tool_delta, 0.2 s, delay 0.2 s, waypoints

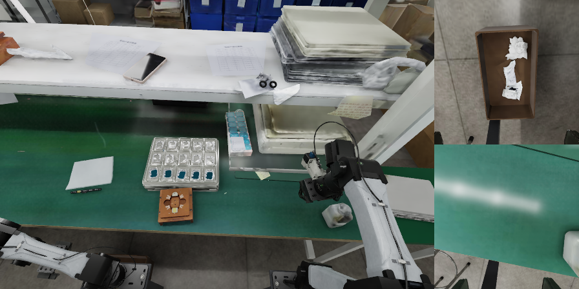R 321 637 298, -5 97 22, 98 1 18, 56. L -655 1060 158, -4 100 0, 8 0 100, 91. Camera 1466, 2 79 62, 100 -2 0

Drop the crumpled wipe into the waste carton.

done
